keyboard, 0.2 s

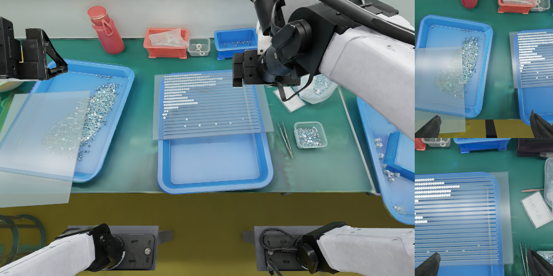R 114 374 319, -3 87 49, 100 1 4, 89. L -274 241 226, 0 87 49, 100 -1 1, 92. Camera 552, 0 91 40, 100 0 0

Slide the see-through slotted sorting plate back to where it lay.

R> d17 r9 s19
